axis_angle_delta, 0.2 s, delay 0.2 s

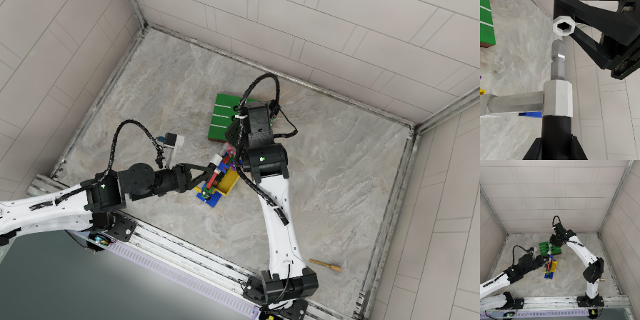R 379 -10 278, 36 50 -79, 16 80 58, 21. L 247 18 274, 64 -69 -35, -6 -49 87, 21. Camera 128 -128 1012, 24 10 -97, 40 -92 0

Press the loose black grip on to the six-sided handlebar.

right position: 0.1 0.1 -0.7; rotation: -0.61 0.78 0.16 1.0; gripper: 0.0
left gripper: 0.0
